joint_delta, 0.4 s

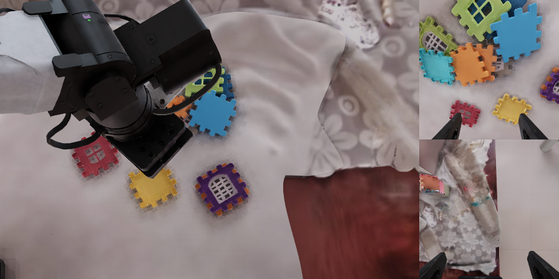R joints -12 76 98 -85 -7 -11, 270 -438 310, 45 2 -89, 1 -100 -2, 95. L joints -66 100 67 -53 -7 -17, 147 117 61, 13 0 -99, -75 -65 -10, 67. Camera -118 13 711, 36 4 -93, -11 -99 -9

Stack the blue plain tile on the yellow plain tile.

L465575590500461345501
